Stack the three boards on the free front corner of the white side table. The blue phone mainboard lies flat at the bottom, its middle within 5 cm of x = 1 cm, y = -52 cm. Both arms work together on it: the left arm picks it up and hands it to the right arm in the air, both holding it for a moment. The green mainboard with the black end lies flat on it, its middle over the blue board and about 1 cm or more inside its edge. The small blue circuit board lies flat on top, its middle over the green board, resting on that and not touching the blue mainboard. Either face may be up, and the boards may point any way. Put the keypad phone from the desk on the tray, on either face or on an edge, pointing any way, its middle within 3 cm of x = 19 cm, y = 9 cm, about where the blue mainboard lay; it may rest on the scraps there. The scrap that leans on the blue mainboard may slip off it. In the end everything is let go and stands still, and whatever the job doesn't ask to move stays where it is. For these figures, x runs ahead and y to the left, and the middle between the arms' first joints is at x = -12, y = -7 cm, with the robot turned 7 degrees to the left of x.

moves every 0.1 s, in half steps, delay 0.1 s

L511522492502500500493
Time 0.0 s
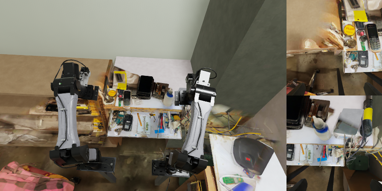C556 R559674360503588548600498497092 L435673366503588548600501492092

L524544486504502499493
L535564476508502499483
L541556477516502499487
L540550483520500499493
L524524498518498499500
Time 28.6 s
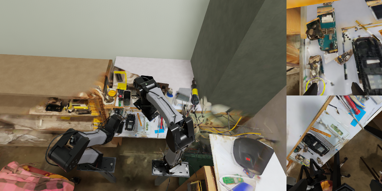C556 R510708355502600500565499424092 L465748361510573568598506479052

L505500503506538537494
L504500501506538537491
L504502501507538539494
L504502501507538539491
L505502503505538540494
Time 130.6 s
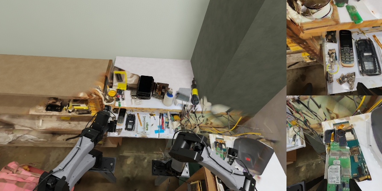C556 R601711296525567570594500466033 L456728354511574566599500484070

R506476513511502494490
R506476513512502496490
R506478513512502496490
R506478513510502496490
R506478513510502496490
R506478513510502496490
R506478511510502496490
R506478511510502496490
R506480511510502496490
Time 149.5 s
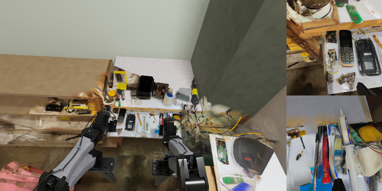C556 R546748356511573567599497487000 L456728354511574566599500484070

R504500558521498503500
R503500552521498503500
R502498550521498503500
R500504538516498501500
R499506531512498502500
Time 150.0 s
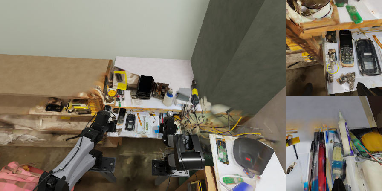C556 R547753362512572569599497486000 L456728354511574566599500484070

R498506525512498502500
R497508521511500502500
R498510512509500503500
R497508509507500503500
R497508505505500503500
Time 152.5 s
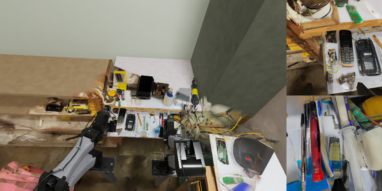C556 R547757352511583554598499482000 L456728354511574566599500484070

R493518473484500503500
R493518473484500503500
R493518473484500503500
R493518473484500503500
R495518472484500503500
R495518472484500503500
R495518472484500503500
R495518472484500503500
R496518474484500503500
R495518472484500503500
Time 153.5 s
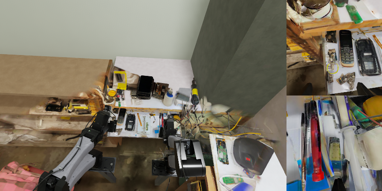C556 R547757352511583554598498483000 L456728354511574566599500484070

R496522462478502504500
R494524452474502504500
R494524450474502504500
R494522450474500504500
R495520458478500504500
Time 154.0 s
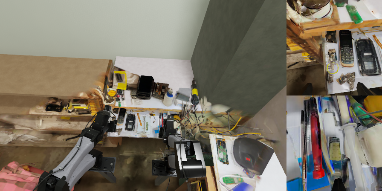C556 R547757351511585552598499482000 L456728354511574566599500484070

R496518466482500503500
R496510478488498502500
R498502486492496501500
R498492490492496501514
R498482498496494503511
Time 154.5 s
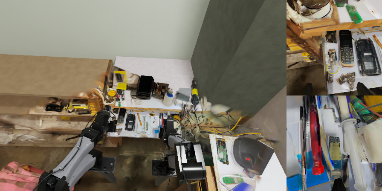C556 R547757349511586550598498482002 L456728354511574566599500484070

R497472507498494502523
R496464515502492502514
R498464523506494501508
R498468527508496501500
R500476524508496501500
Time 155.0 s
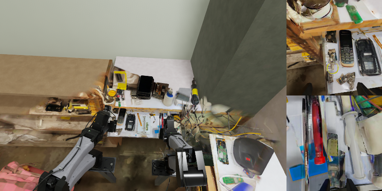C556 R546756347509588546599498485026 L456728354511574566599500484070

R500478526508496501500
R499476529510498500500
R499474531512498500500
R499474533512498502500
R501474532512498502500
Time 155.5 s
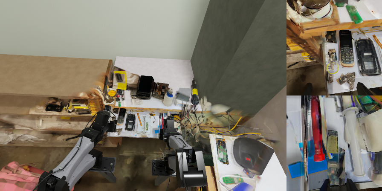C556 R546756346509589545599498486026 L456728354511574566599500484070

R499474533512498502500
R499474533512498500500
R499474533512498500500
R499474533512498500500
R501474532512500500500
R502474534512500500500
R502474534512500500500
R502474534514500500500
R501474532512498500500
R501474532512500500500
R501474532512500500500
R499474533512498500500
R501474532512500500500
R501474532512500500500
R501474532512500500500
R501474532514500500500
R502474534514500500500
R501476530512500500500
R501478528512500500500
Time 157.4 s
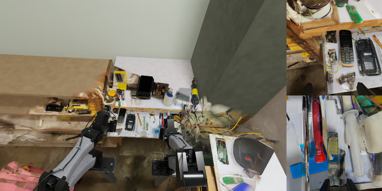C556 R546755346508589545599498486026 L456728354511574566599500484070

R501480528512500500500
R502480526510500500500
R502480526510500500500
R498484527512498500500
R496488523512498500500
R496494523514498500500
R495498521514500500500
R495498519514500500500
R496502513510500500500
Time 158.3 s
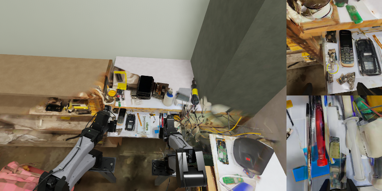C556 R545754348508587548599498486026 L456728354511574566599500484070

R499508508508502501500
R501514508506502501500
R501520504
R499520506506502499500
R499512508508502501500
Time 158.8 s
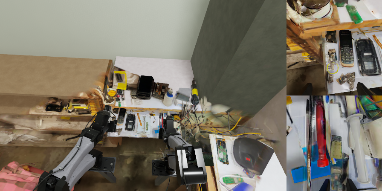C556 R545757348508588548599498487026 L456728354511574566599500484070

R500510510510502500500
R502510510510504500500
R501510508508502501500
R501506508508504501500
R503506504
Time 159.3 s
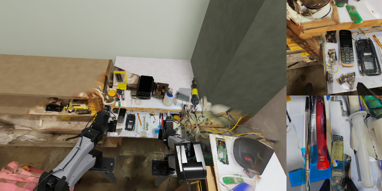C556 R545758348507587549599499487026 L456728354511574566599500484070

R502506502
R502506502
R502506500502502500492
R502506500502502500492
R502506500502502500486
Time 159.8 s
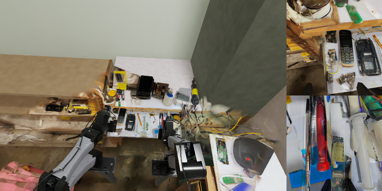C556 R545758349507586550599499487021 L456728354511574566599500484070

R502506500502502500488
R502506500502502500490
R502506500502502500494
R502506498502502500494
R503506495500502500494
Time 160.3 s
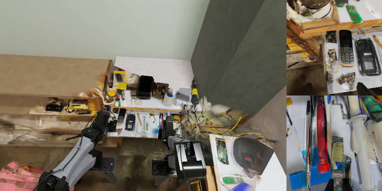C556 R545758349507586551599499487015 L456728354511574566599500484070

R503508493
R503508493
R503508491
R502508489
R502508489
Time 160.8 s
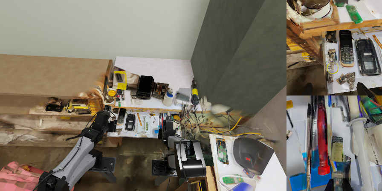C556 R545758350507585553599500487015 L456728354511574566599500484070

R502508489
R502508489
R502508489
R502508489
R502508489
R502508489
R502492489498502498490
R502476489502500498490
R502456488504500497490
R502436489508500497490
R505410479502504498490
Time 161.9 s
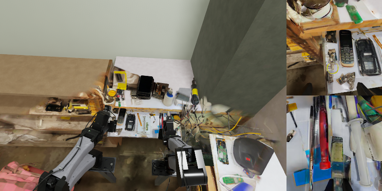C556 R544755349507584554599500487015 L456728354511574566599500484070

R510388472496508499490
R515364467494514499490
R522362452488516498490
R538374435481518497490
R551380429479520497490
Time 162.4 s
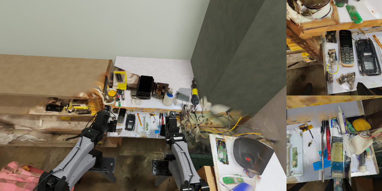C556 R545732346509582557599501483015 L456728354511574566599500484070

R571386429484520499490
R576388433486514500490
R578398432490506502490
R572404435492496501490
R559428441494488503490
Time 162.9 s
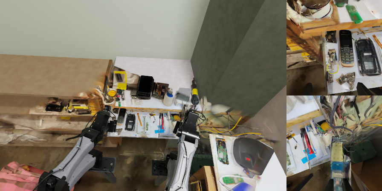C556 R565710335523585547591499458015 L456728354511574566599500484070

R544450450495480505490
R536462460497474505490
R513466480502472502490
R519466483506474497490
R529470477508476497490
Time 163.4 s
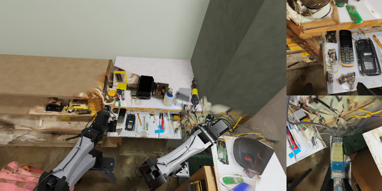C556 R579705324522589540589499453015 L456728354511574566599500484070

R549468463508484497490
R555474464507482495490
R551478467507478495490
R548478472507476493490
R544480472507476491490
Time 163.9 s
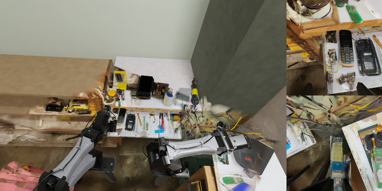C556 R591706314519591538588502453015 L456728354511574566599500484070

R540482475509476490490
R535482478509478490490
R532480485509480490490
R522476498509482490490
R518474501509486490490
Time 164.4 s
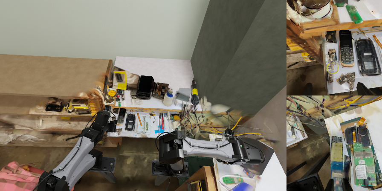C556 R599709306515591538591502458015 L456728354511574566599500484070

R518474501509488490490
R520474499509490490490
R520474499509490490490
R520474499509490490490
R520474499509492490490
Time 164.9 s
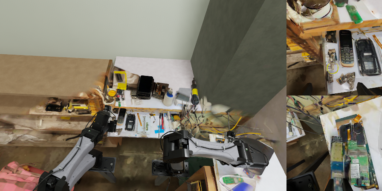C556 R601710304514591538592502461015 L456728354511574566599500484070

R520474501509492490490
R517474503509492490490
R515472508510492488490
R512470508510494488490
R512470510510494488490
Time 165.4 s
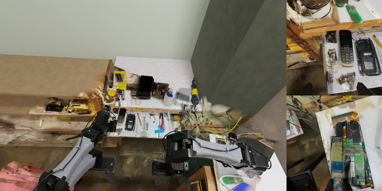C556 R603711302513591538593503463015 L456728354511574566599500484070

R510470511509494490490
R510470511509494490490
R510470511509496490490
R510470511509496490490
R510470511509496490490
R510470511509496490490
R510470511509496490490
R508476509509496492490
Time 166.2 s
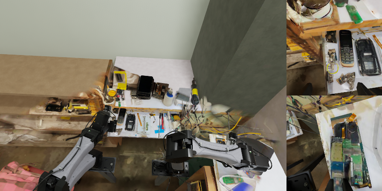C556 R604710302514591539593501463015 L456728354511574566599500484070

R501486508508496497490
R495492505
R495496505
R494496503
R494496501
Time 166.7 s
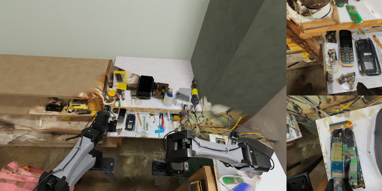C556 R605708303517589542594499465015 L456728354511574566599500484070

R494496501
R494498501
R492498501
R492498501
R492498501
R492498501
R492498501
R492498501
R494498501
R496498501
R496500501
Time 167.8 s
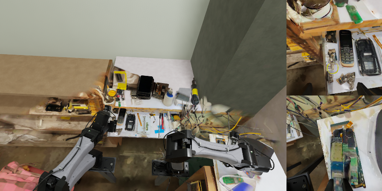C556 R605707303516589543594499465015 L456728354511574566599500484070

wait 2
R508512501
R518524499
R526534498
R534542498
R532544499
